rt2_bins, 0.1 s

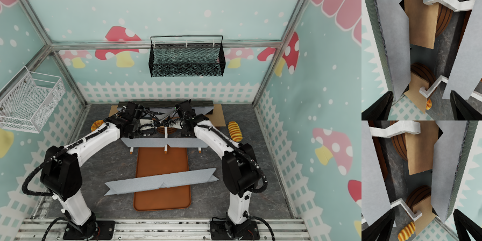R 460 -109 164, 66 3 -75, 75 1 66, 86. L 450 139 160, 66 2 -75, -75 -5 -66, 86. Camera -119 -75 894, 63 0 -78, 0 -100 0

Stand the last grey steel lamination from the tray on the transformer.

0 125 128 127 128 140 127 16 126 128 127 128 141 128 15
